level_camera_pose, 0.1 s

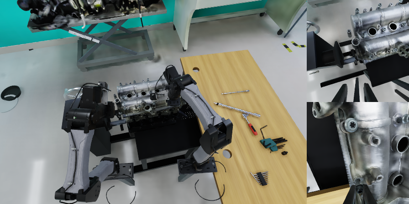R 70 764 469, -16 95 26, -9 -27 96, 12. L -220 653 365, 4 80 60, 100 0 -6, 26. Camera 981, -2 86 51, 100 2 0
R518691367484595526491473596012 L445663341504580560600500494026

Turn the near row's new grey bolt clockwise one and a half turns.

R518692367484595525547485587007 L445663341504580560600500494027
